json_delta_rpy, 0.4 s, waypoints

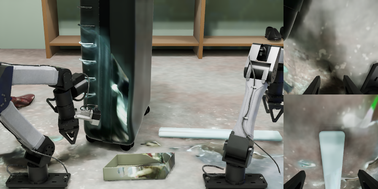R 342 -547 106, -1 1 -100, -100 8 1, 92. L 141 231 97, 15 -10 -98, -97 -18 -13, 40. Camera -1019 -22 663, 94 0 -33, 1 -100 0

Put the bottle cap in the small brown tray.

{"right": {"rotation": {"roll": -0.1, "pitch": -0.1, "yaw": 0.0}}, "left": {"position": {"x": 4.5, "y": 60.8, "z": 2.6}, "rotation": {"roll": 5.0, "pitch": 4.7, "yaw": 5.0}, "grip": 0.43}}
